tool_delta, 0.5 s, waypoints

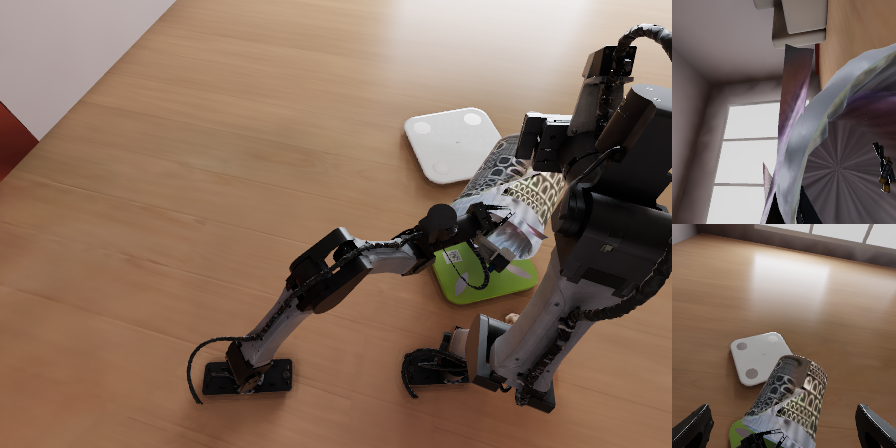R 313 359 392, 25 29 92, 97 -14 -22, 93. L 370 682 460, 95 -16 28, 10 97 20, 8. Camera 917, -1 84 54, 100 2 0

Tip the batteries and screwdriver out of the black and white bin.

R500500500500500500500 L498479495518491514492
